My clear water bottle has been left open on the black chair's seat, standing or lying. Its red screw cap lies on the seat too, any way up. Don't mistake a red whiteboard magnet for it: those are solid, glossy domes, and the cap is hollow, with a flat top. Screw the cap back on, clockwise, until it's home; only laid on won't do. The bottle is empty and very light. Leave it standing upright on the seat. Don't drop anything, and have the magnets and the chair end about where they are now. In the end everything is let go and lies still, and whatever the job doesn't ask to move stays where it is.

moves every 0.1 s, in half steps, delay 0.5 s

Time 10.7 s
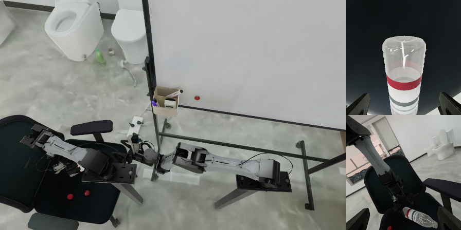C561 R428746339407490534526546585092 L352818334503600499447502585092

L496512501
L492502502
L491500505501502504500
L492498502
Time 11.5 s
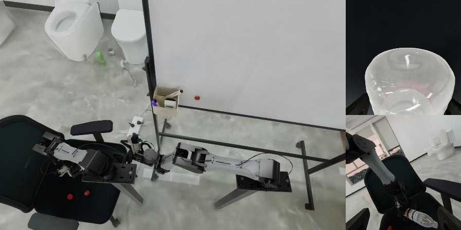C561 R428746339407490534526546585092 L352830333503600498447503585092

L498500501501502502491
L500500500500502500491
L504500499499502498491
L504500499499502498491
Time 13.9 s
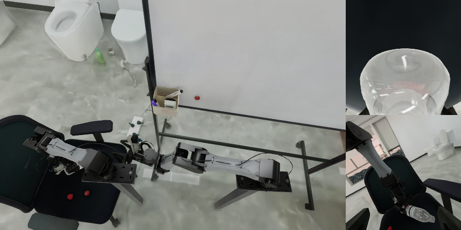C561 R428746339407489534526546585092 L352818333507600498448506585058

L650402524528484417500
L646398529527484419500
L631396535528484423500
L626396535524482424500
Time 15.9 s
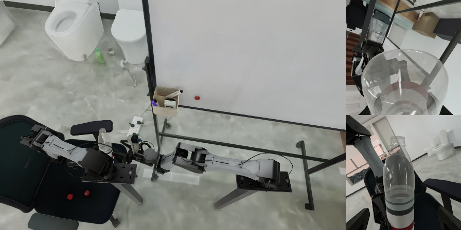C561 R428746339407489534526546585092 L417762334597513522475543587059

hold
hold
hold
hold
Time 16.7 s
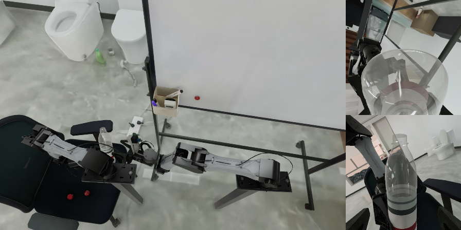C561 R428746339407489534526546585092 L418762335596511525473543586059

L556500484498508492500
L556500484499510496500
L557500482499510496500
L552498479499510496500
L535498486499506498500
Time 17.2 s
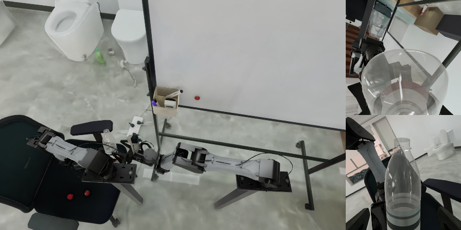C561 R428746339407489534526546585092 L426763333597505523477548585059

L521498492
L489494505504504505500
L465492516508504512500
L465494516508502512500
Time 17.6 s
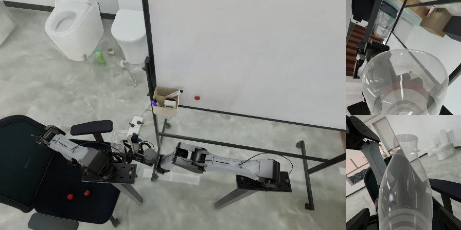C561 R428746339407489534526546585092 L436764330598503518483549586059

L467494516507502510500
R500500500500500500495 L476494511505502509500
R502500501500500500495 L479494508504502507500
R500500500500500500491 L481494507504502507500
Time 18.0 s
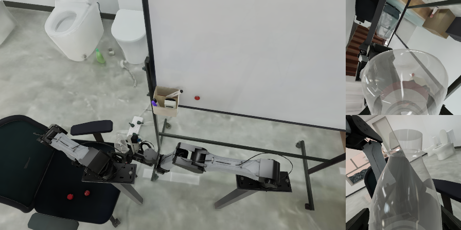C561 R428746339407489534526546585092 L439764328599503515485549586059

R500500500500500500491 L479494508504502507500
R501500502500500500491 L483496507504502505500
R502500501500500500491 L490498503
R502500501500500500491
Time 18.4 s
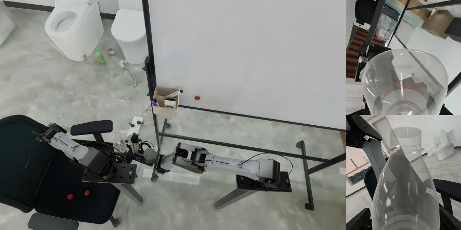C561 R428746339407489534526546585089 L437764329599505515484548587059

R502502501500500500491
R501500502500500500491
R500500500500500500491
R500500500500500500491
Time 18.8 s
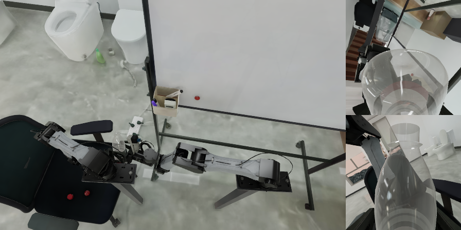C561 R428746339407489534526546585078 L435763330599507515483546587059

R501502498500498500491
R499502498500498500491
R499502498500498500495
R499500498500500500495
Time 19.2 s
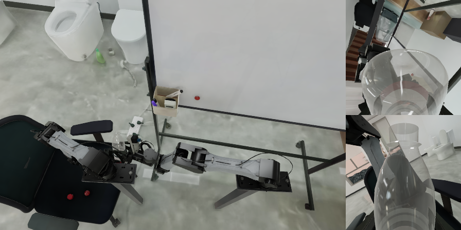C561 R428746339407489534526546585062 L435763331599507515483546587059

R500500500500500500495 L498502501500500500534
R500502500500500500506 L498502501500500500534
R500500500 L500502500500500500518
hold
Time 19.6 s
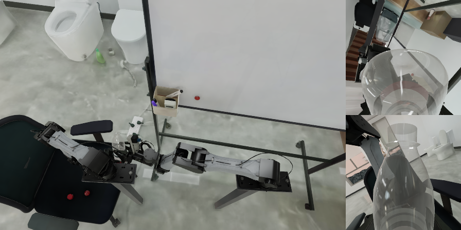C561 R428746339407489534526546585059 L435763330599507515483545587059

hold
hold
hold
hold
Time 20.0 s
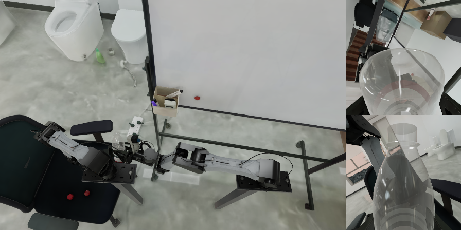C561 R428746339406489534526546585059 L435763331599507515483545588091

L499500498
L496500499500498500500
L482498503501492504500
L467494507504488505500
L440494503502472508500
R500496500 L418496498502458508500
R491464511504500505500 L400504485506454513500
R479432523505502511500 L395510476507458519500
R476416526512502511500 L400524464514484535495
R474414526515500510500 L404534457518508549495
R478426525519498507500 L407550450524532564493
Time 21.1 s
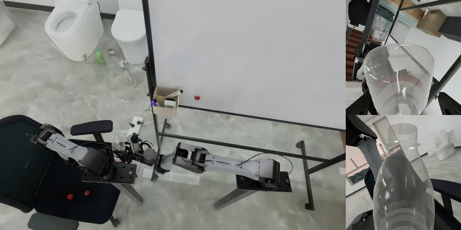C561 R428746339406489534525546585060 L430763331597509524475545586091

R482442524521498502500 L407562443527546573495
R485452521523498500500 L407564437525552574494
R486452516523496500500 L408560435524554570500
R484446515523496502500 L401562431524558570495
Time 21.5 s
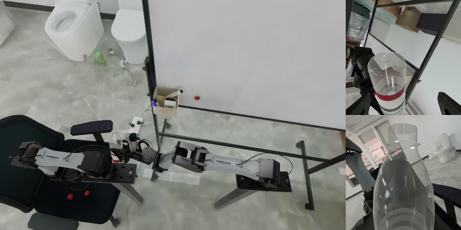C561 R426740339407486534524545586060 L416765328589515544454539580090

R482440516524496504500 L393564431524562570500
R480436516526496503500 L388568428522566571494
R482436516526496503500 L385568427522570569495
R482432516528496502500 L406578425520572561500
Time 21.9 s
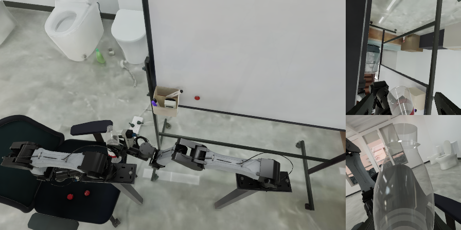C561 R423732341407481531523537590060 L400776320584546529463509593081

R484432517528496504500 L426588423517574553500
R484432517528496504500 L420586425515576554500
R484432517528496502500 L421586427513578552500
R485434515528496502500 L422582431508578550500
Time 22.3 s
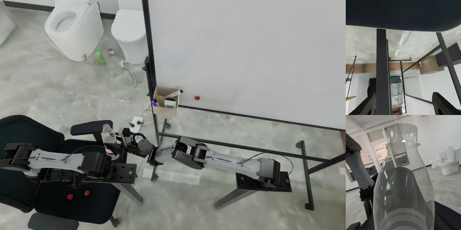C561 R420726342406479527521528594060 L385789311566574513494488599074

R485430515528496504500 L421578435506578550500
R487438512524496504500 L439572447503568541500
R491448513520498503500 L461566457502556529500
R497482505515498500500 L487556477500540515500
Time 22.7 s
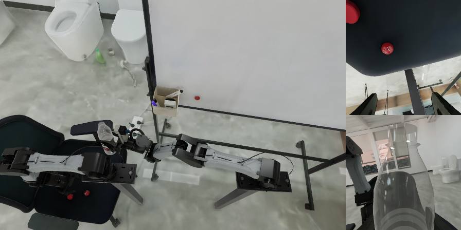C561 R418719342406475522518516597060 L367802301536593502534485593073

R500512500510498497500 L497548490500528506500
R504538493504496493500 L499530496501516504500
R507564490499496490500 L494518500501510504500
R508568491499498490500 L498512501501506504500
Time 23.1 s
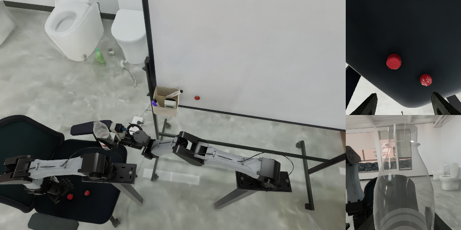C561 R416712343405473517516505599060 L351813292505600498566499575073

R509566495499498490500 L502514499
R510562499499498490500 L508514498
R510556499497498490500 L510514497
R508556500497498490500 L510514497
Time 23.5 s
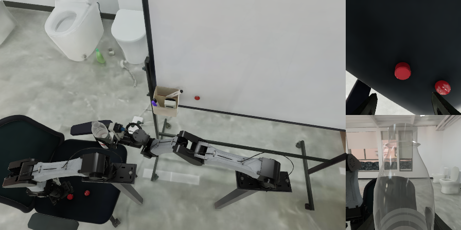C561 R415710342405472515515501599060 L348818290500600497576502565073

R508556500497500490500 L510514499
R508552500498500492500 L513514501
R506536498498500494500 L513512501
R502512499 L506506498
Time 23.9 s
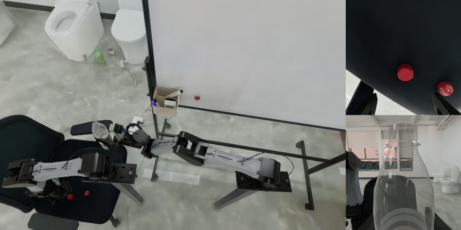C561 R415711342405472515515501599060 L347818290498600497577503564073

R498492501
R498488501 L494498500
R498488501 L496498499
R498490501 L496498499
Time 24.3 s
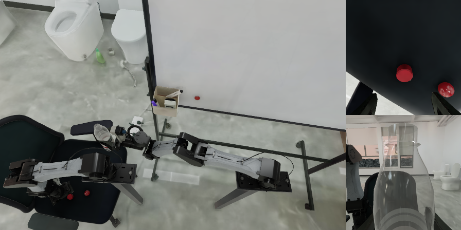C561 R416718341404476514514501599060 L348820290498600497577503563073

R498490501
R498490501
R498490501
R498492501
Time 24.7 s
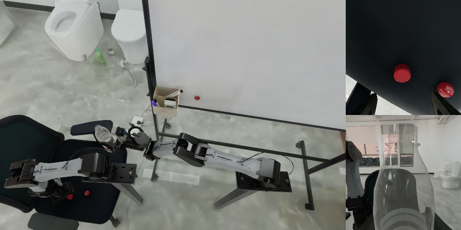C561 R416720341404477514514502599060 L348820290498600497578503563073

R499492502
R499492502
R500496500
hold
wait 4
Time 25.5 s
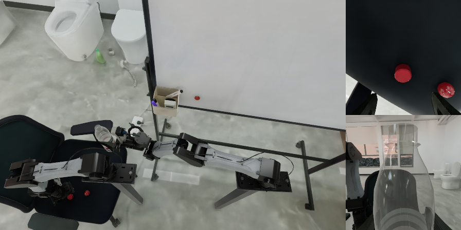C561 R416719341404477514514501599060 L348820290498600497577503563073

hold
L496500499
L494504500501500504500
L496516499502500508500
L503530497504500507500
L518552499
L531566499504500499500
L528564504
L522554504
L511534503
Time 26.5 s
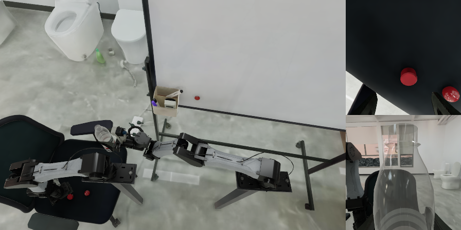C561 R416719341404477514514501599060 L345820290493600498577507564073

R498494501 L509520504
R498494501 L511512503
R498494501 L515510502
R498492501 L519510501
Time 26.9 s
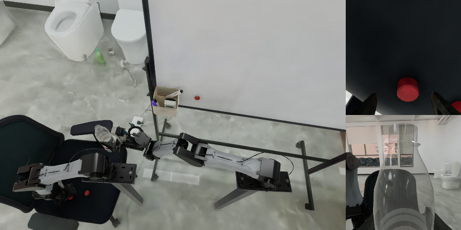C561 R416719341404477514514501599060 L347829289491600499576507564073

R498494501 L521510502500502494500
R498494501 L521510502500502494495
R498494501 L521510502501502496495
R498494501 L520510503501502496491
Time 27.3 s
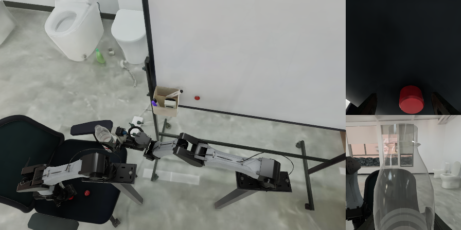C561 R416720341404477514514501599060 L345832289490599499576508564073

R498494501 L521510502501502496491
R500494500 L515508502501502496491
R500494500 L509504502499500498491
R500494500 L500500500500500500491
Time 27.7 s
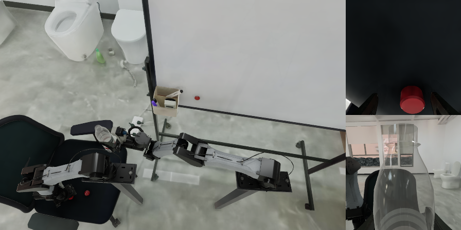C561 R416720341404477514514501599060 L345832289490599499576508564070

L498498501500500500491
R500504500 L498498501500500500491
R502508499 L498498501500500500491
R502508499 L498498499500500500491
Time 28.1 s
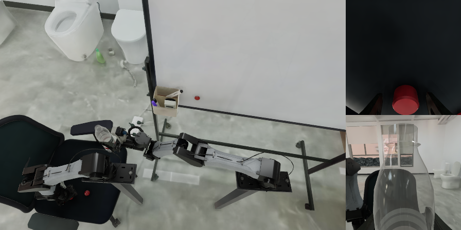C561 R416719341404477514514501599060 L348833290492600500577506564057

R502508499 L498498499500500500491
R502508499 L496498499500500500491
R502508499 L496498499499500502491
R502508499 L494498500499500502491
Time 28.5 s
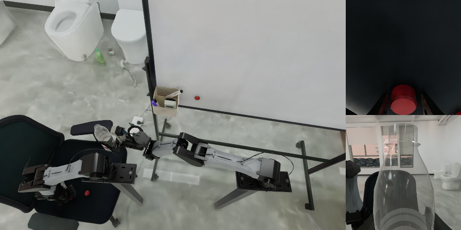C561 R416718341404476514514501599060 L348833290492600500577506564044

R502508499 L498498501500500500491
R502506499 L498498501500500500495
R502508499 L466472497498500507495
R502508499 L434446494498500513495
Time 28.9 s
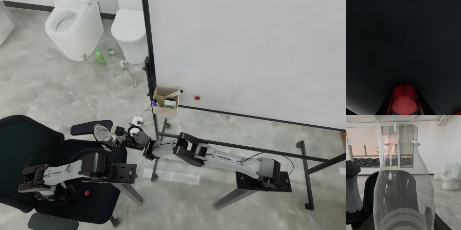C561 R416718341404476514514501599060 L348833290493600500577506564031

R500508500 L437420499498500513506
R500508500 L435398504496500514500
R500506500 L456374521495492504500
R500506500 L482364532495482495500
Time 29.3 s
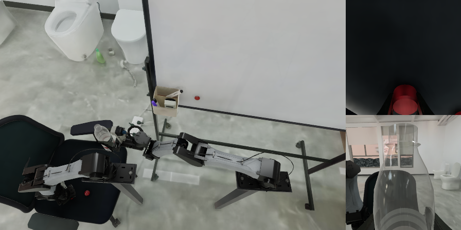C561 R416718341404476514514501599060 L348833290493600500577506564030

R502506499 L505352553491466490500
R502506499 L514346563488454489500
R500506500 L524338568485444490500
R500506500 L526334569483438492500
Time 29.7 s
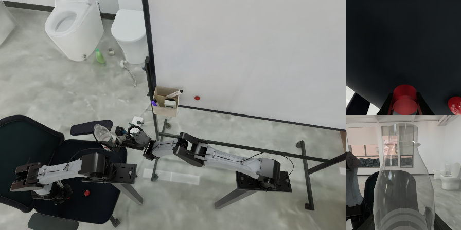C561 R416718341404476514514501599060 L346826290492600500577506564030

R502506499 L529336565480436497500
R500506500 L530340562482436503500
R500506500 L538346560483436505500
R500506500 L542350561483438507500
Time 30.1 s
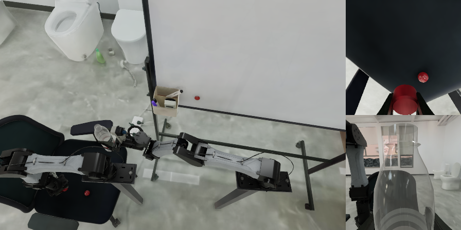C561 R416718341404476514514501599060 L351802299503600497569500573030

R500506500 L547352562486438508500
R500504500 L549354561486438510500
R500504500 L554354559487438514500
R500504500 L556358559488438516500
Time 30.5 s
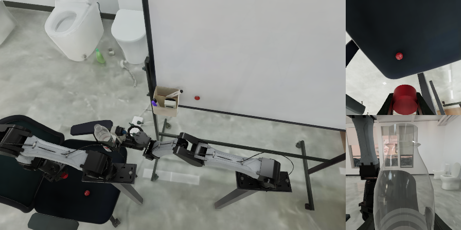C561 R416718341404476514514501599060 L360776310513599491548502588030

R500504500 L564360557490438517500
R500504500 L565362554493438519500
L573364550497438520500
L574366549500438521500
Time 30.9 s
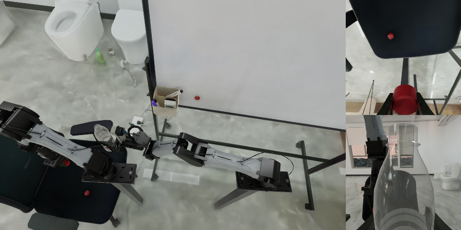C561 R416718341404476514514501599060 L370752320517598487524509597030

L576366549504438522500
L577366551507438525500
L590366545511436524500
L597364541513434523500
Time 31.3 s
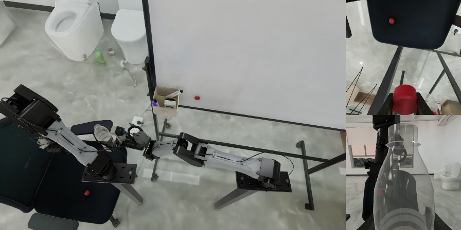C561 R416718341404476514514501599060 L382728329516598485498516599030

L596368537519434522500
L595374533524434520500
L583410520523440514500
L570440513521446509500
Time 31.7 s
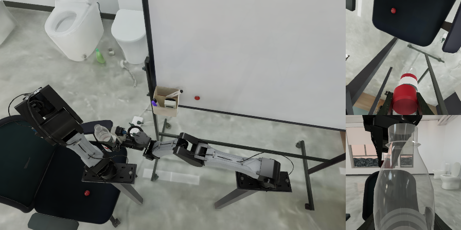C561 R416718341404476514514501599060 L394708336511599488476515596030

L540482507509458504500
L518506505502470501500
L503518503496480501500
L500522500491488498500
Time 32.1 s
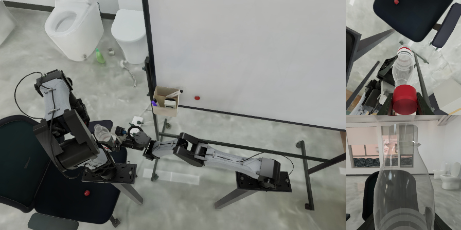C561 R416718341404476514514501599060 L412686340504600495453506588030

L499518498492492500500
L501512498494496502500
L499508498
L499506498
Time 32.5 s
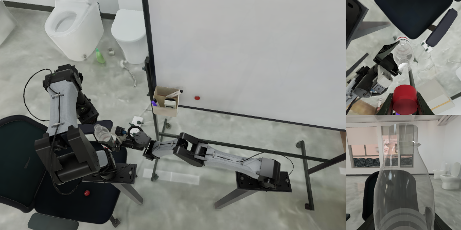C561 R416718341404476514514501599060 L420680342501600502436499577030

L499506498
L499506498
L499506498
L499504496
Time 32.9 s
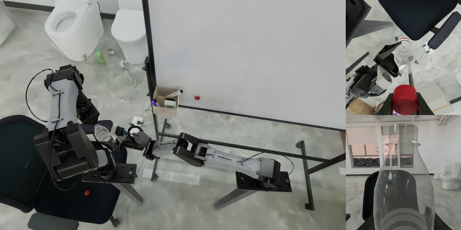C561 R416718341404476514514501599060 L420682342502600500433502574030

L497502497
hold
hold
hold
hold
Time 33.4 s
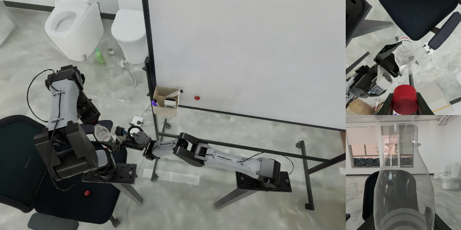C561 R416718341404476514514501599060 L421682342502600499433502574030

hold
L501516502495500497500
L501532502488500493500
L502544501488500493500
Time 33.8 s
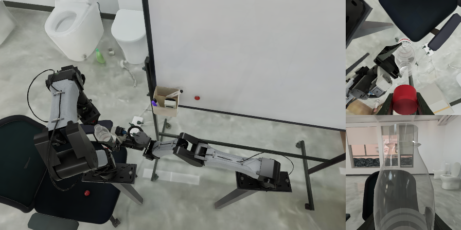C561 R416718341404476514514501599060 L421683342501600498432502574030

L503544503493500496500
L504536501502500499500
L504530501504498501500
L504516499506498500500
L501502502511498501500
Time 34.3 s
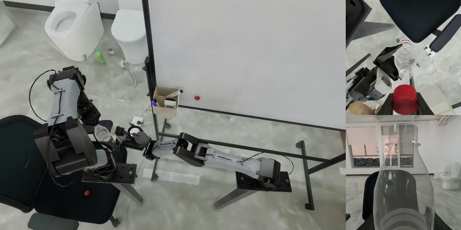C561 R416718341404476514514501599060 L420686342502600495432505574030

L501494504509500502500
L501492502506500500500
L501494502
L502496501
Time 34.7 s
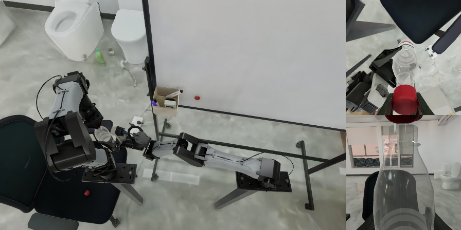C561 R416718341404476514514501599060 L420692343502600494433506574030

L502496501
L502496501
hold
hold
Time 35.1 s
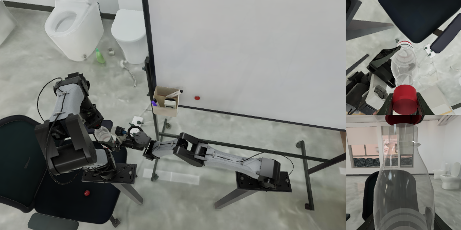C561 R416718341404476514514501599060 L420693343501600497432503574030

hold
hold
L498494501505500503508
L494490502508502506500
L496496501507504509500
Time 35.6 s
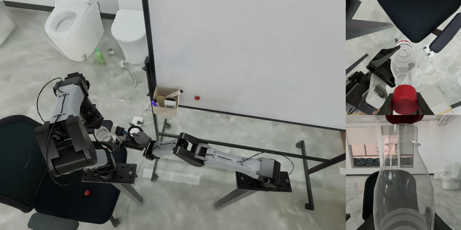C561 R416718341404476514514501599060 L420693343501600498432502574030

L496504499503508510500
L496520495494508508500
L494530493487506506500
L494530493488504503500
L496528493490504503500
R500494500 L499518496494504502500
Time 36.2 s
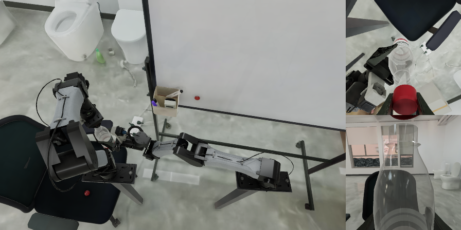C561 R416718341404476514514501599060 L421692344499600503433497574030

R500492500 L502514499
R500492500 L502510499
R500492500 L502508499
R500494500 L500506500
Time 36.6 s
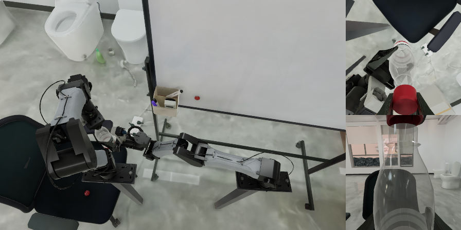C561 R416719341404477514514501599060 L421695343498600500434498575030

R500494500 L500506500
R500494500 L500506500
R500494500 L500504500
R500496500
